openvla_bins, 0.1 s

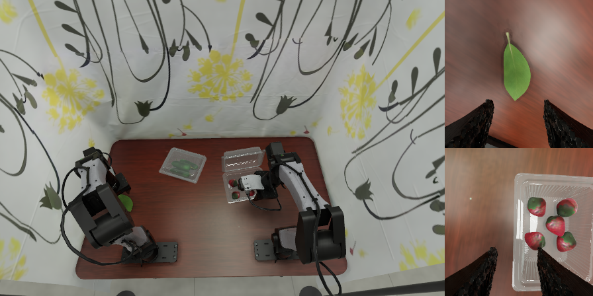R 123 171 927, -38 52 76, -18 -85 49, 45. L -394 185 952, 2 55 83, 79 -52 32, 54. Camera 969, -1 -55 -84

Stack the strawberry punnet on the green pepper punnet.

126 131 132 128 128 128 124 128 128 128 128 128 128 147
